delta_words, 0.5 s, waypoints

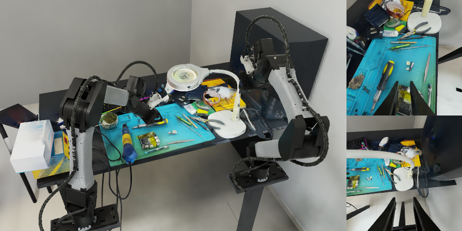R 268 585 947, -15 72 68, 97 -2 24, 35. L -61 751 969, 58 70 41, 54 4 -84, 23. Camera 854, 0 61 79, 100 0 0

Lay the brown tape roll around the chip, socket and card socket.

R left 28 down 42 away 21 tipaway 17 cw 8 tipleft 8 open 1 L left 83 up 17 near 27 tipnear 7 ccw 13 tipleft 4 open 1
